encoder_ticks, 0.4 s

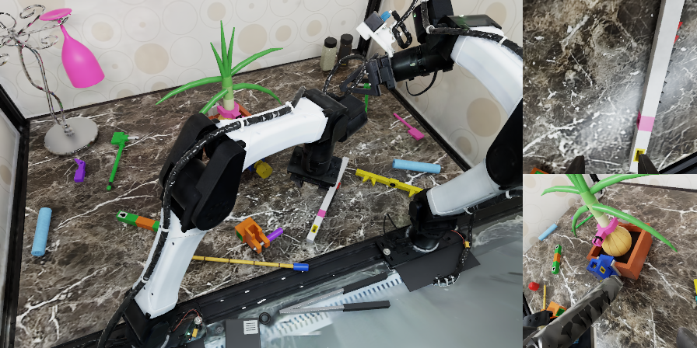R joints -13 70 67 -57 -56 -29, 284 -224 268, 45 76 -48, 66 -64 -40, 94. L joints -70 122 107 -68 -5 -29, 171 -97 97, 12 -5 -99, -63 -77 -3, 38. Camera -237 166 730, 59 -21 -78, -34 -94 0
1905,2849,2809,1396,1407,1717,94,1247,3437,3263,1269,1991,1714,38

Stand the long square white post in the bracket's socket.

1892,2852,2837,1317,1359,1729,95,1220,3515,3348,1211,2039,1737,39
